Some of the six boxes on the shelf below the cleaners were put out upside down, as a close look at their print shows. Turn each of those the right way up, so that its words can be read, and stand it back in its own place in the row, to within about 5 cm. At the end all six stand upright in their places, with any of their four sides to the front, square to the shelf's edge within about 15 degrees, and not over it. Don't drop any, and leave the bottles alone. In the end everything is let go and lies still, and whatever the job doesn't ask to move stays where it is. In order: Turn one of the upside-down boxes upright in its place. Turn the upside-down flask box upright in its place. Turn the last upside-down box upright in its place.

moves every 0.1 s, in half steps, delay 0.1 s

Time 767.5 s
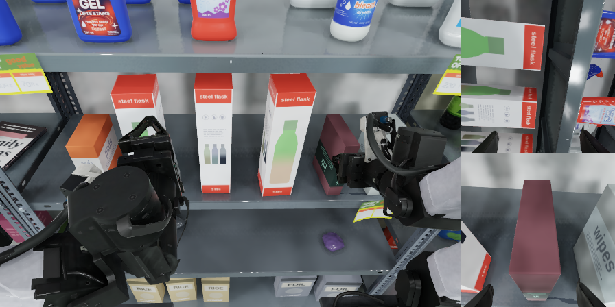C543 R568608372489545589599499513070 L472568336483497599493400496070

R494512535502500501500
R494508535
R494510526
R491508522
R492504512500500500485
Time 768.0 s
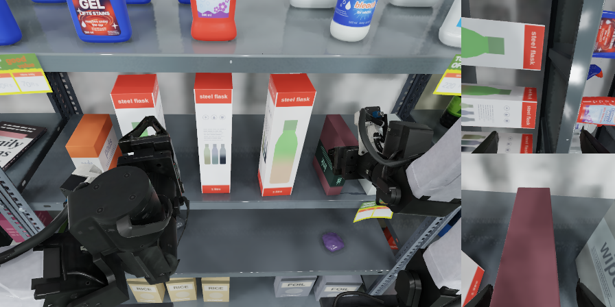C543 R568610379488544589599499514070 L472568336483497599493400496070

R496504505500502500485
R497504501500502500493
R496504498
R496504498
R496502498
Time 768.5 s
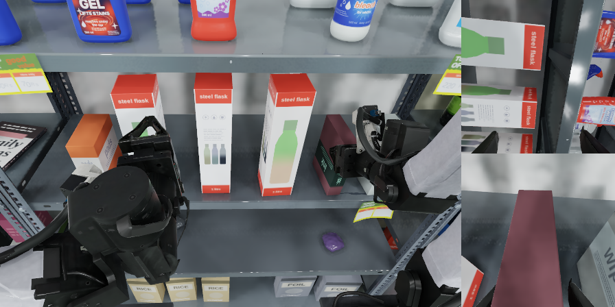C543 R568610380488543589599498514056 L472568336483497599493400496070

R498502499499502502460
R501504498499502502460
R501504498499502502481
R499504497497502501483
R499504497497500501483
